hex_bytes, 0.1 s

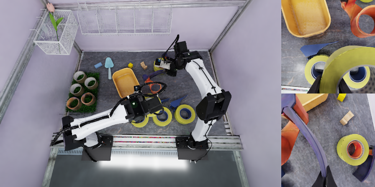R 137 682 434, -42 87 25, 21 -18 96, 3. L -16 661 195, 3 90 44, 99 -9 13, 28. Camera 851, -3 93 38, 100 3 0

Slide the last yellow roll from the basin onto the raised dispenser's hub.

800800800800800800FFF7F48177F880D8077F8FFF
